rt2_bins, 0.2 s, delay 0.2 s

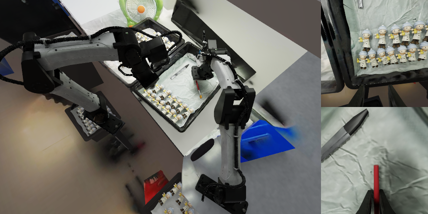R 454 31 22, 12 28 -95, 64 -76 -15, 12. L 207 159 171, 22 -7 -97, -34 -94 -1, 36. Camera -84 -76 715, 37 23 -90, 53 -85 0

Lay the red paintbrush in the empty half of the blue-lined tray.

0 126 126 133 127 129 128 191 134 126 124 129 128 124 158
